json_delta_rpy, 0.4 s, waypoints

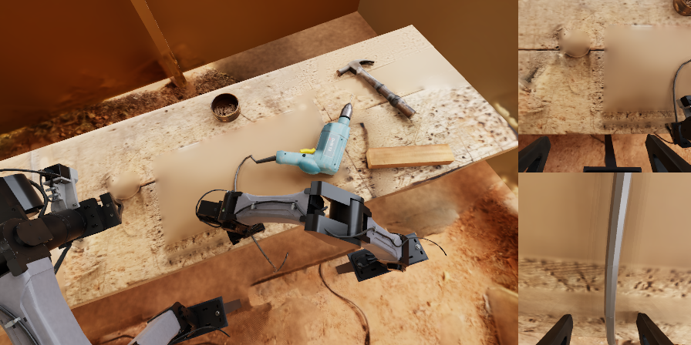R 200 69 15, 0 1 -100, 14 -99 -1, 59. L 272 348 319, 47 -1 -88, 3 -100 2, 92. Camera 14 -2 855, 40 -2 -92, -29 -95 -10

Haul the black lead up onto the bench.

{"right": {"position": {"x": -2.0, "y": -2.5, "z": -0.4}, "rotation": {"roll": -0.5, "pitch": 0.5, "yaw": 0.0}}, "left": {"position": {"x": -0.1, "y": -0.1, "z": 0.1}}}
